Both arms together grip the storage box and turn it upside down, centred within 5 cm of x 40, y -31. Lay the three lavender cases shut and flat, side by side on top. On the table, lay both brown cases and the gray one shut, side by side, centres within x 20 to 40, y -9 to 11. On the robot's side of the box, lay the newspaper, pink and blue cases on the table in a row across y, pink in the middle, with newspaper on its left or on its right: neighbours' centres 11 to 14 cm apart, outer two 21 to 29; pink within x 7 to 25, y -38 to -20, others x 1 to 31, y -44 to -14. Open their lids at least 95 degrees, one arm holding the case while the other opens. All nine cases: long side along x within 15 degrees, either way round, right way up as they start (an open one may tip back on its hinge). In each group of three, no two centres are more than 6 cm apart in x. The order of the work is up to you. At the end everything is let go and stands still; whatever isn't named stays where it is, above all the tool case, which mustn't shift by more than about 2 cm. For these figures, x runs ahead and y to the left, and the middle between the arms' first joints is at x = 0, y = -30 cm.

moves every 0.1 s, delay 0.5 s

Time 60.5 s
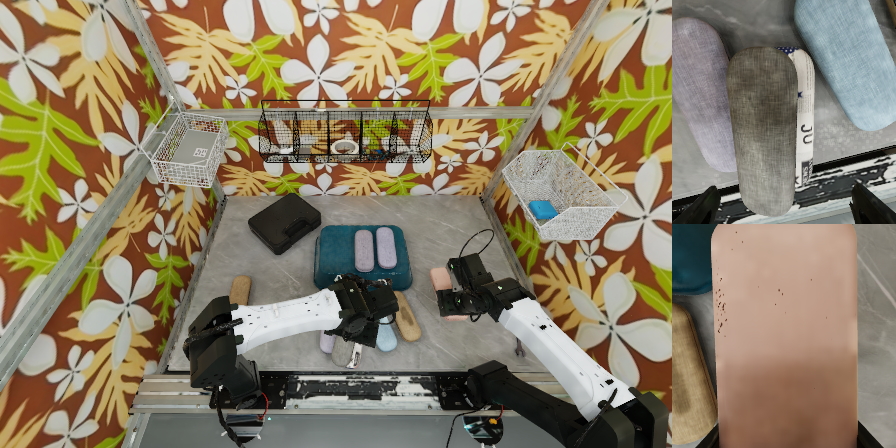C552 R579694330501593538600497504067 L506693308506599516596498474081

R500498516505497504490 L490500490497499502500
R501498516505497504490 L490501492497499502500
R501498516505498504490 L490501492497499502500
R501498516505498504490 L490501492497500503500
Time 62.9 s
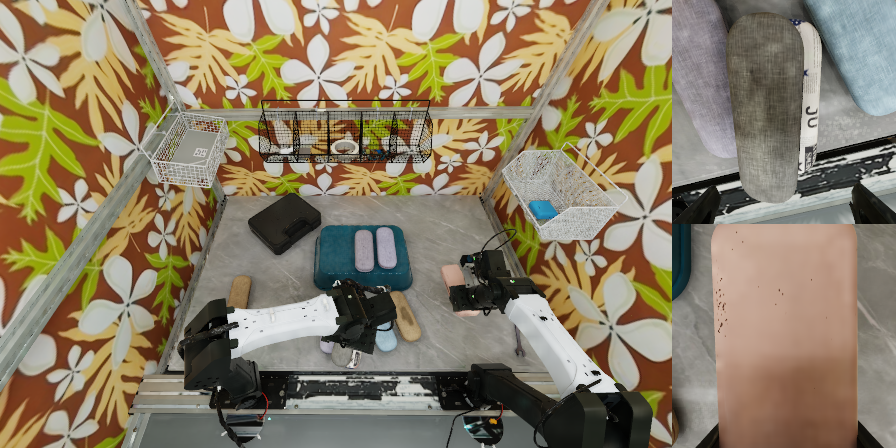C552 R589697334500593538600498504067 L504693304505599513597499474081

R495493512506499504490 L494500496
R495493512506499504490 L496500497
R495493512506499503490 L498500498
R495493512506499503490
R495493512506499504490
R495493512506499504490
R495493512506499503490 L493506497498500494494
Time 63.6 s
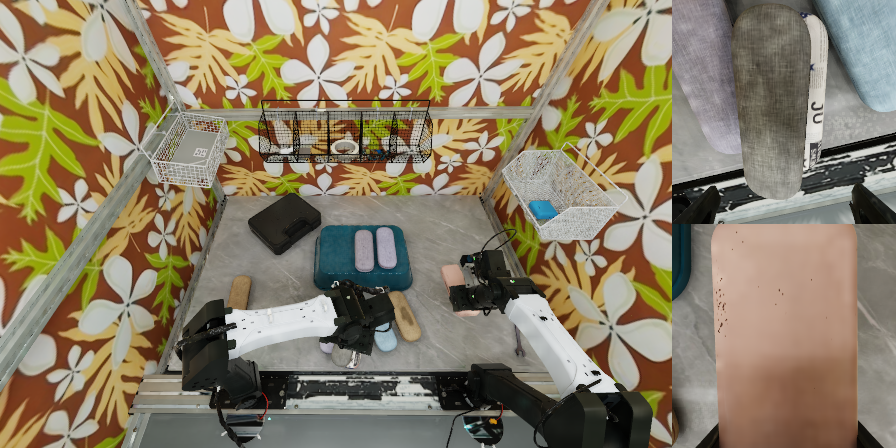C552 R589697334500593538600498504067 L503693304504599513597499475081

R495493512506499503490 L487511494496501487494
R495493512506499503490 L489519494496501484494
R495493512506499504490 L500521499497501483500
R495493512506499504490 L514525503499502487500
R495493512506499503490 L520528504500503490500
R495493512506499503490 L521522506501503492500
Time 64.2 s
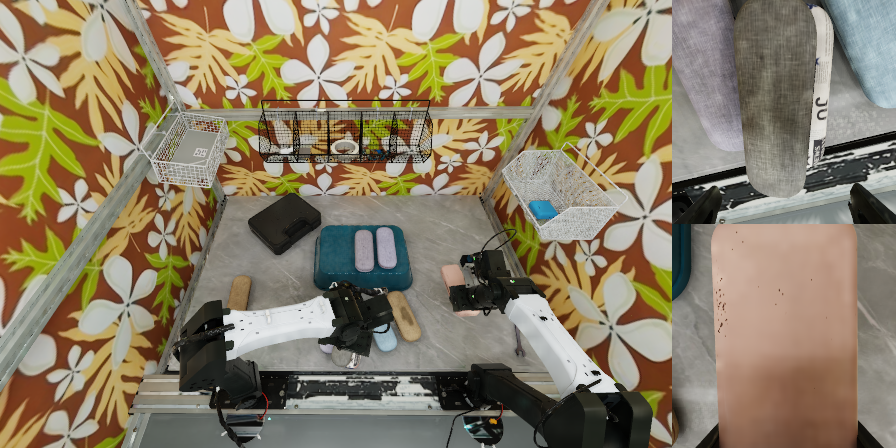C552 R589697334500593538600498504067 L502694303504599512597499475079

R495493512506499503490 L517520507502502495500
R496493512506499504490 L509519507502501499492
R495493512506499504490 L504517506502501501492
R495493512506499504490 L506509507503501500484
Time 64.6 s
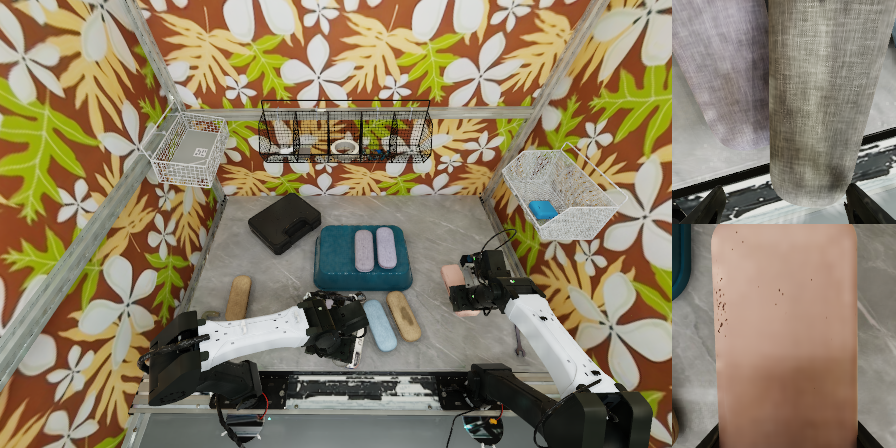C552 R589697334500593538600498504067 L495702299515599506596487476074

R495493512506499503490 L506505507503501499488
R495493512506499503490 L505505507503501500481
R495493512506499504490 L504505506503501500486
R495493512506499504490 L504498506503501500485
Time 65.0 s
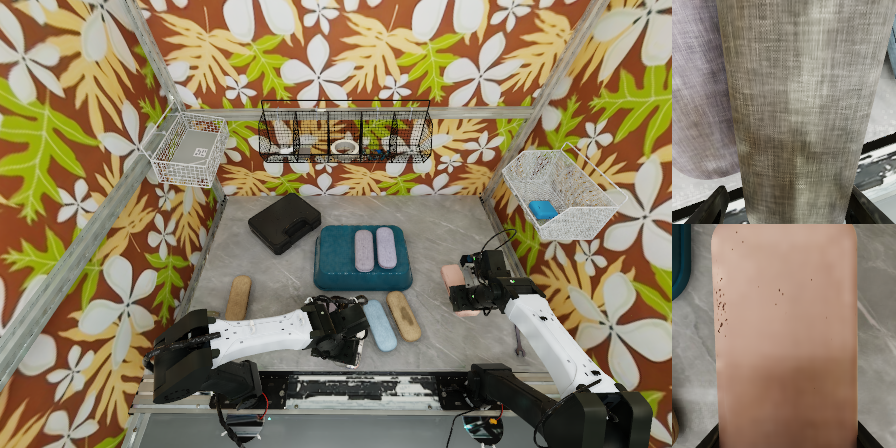C552 R589697334500593538600498504067 L498707299520598504595482475071

R495493512506499503490 L503492507503501500485
R495493512506499503490 L498482510503500501490
R495493512506499504490 L494472512503499501490
R495493512506499504490 L482474519503498501490
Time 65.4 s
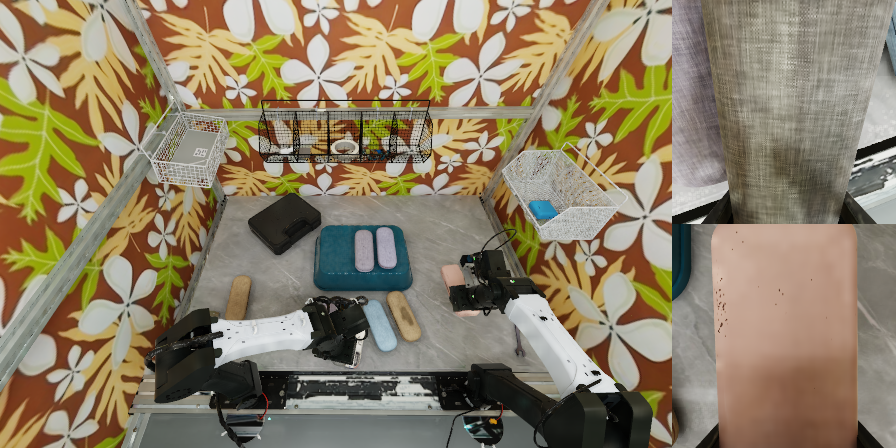C552 R589697334500593538600498504067 L499708299520598505595481475056

R495493512506499503490 L472481525504497500490
R495493512506499503490 L468490524504497502490
R495493512506499503490 L464499521503499504490
R495493512506499504490 L462505520502499505490
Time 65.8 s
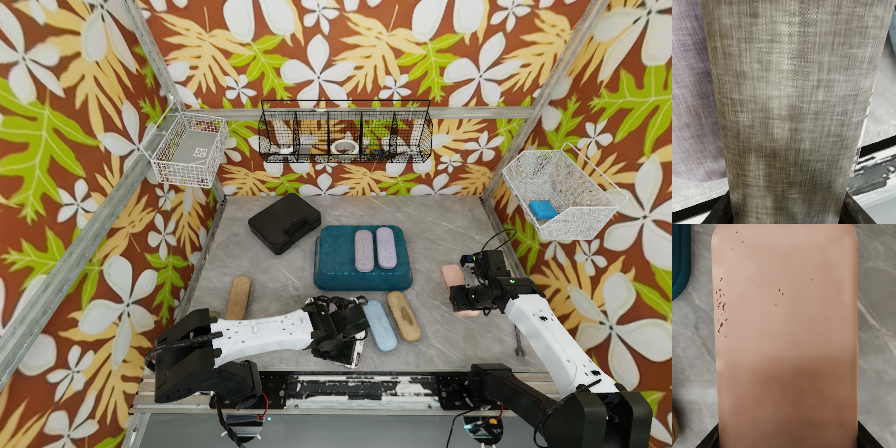C552 R589697334500593538600498504067 L497707299518598504596483476056

R495493512506499504490 L459507522502499505490
R495493512506499504490 L469505518503501503490
R495493512506499503490 L471504518503502503490
R495493512506499503490 L469505520503501503490
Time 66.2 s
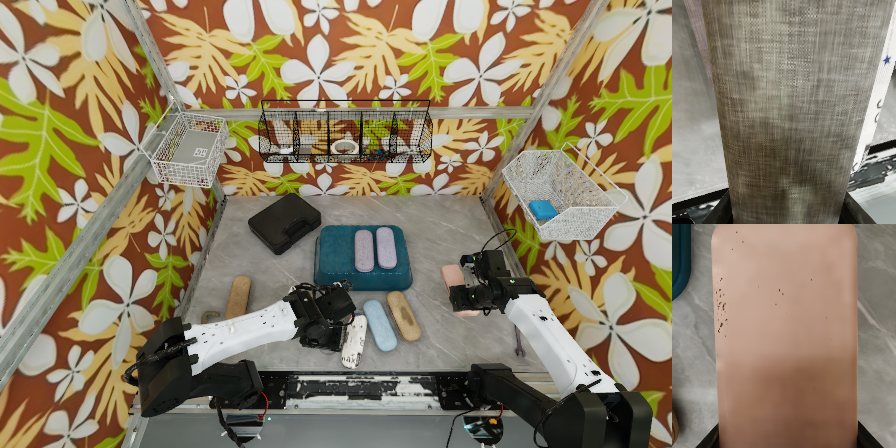C552 R589697334500593538600498504067 L489701305518598507597483482056

R495493512506499503490 L463506524503500503490
R495493512506499504490 L470505520503501503490
R495493512506499504490 L470504519503502503490
R495494511505499503490 L468504520503502503490
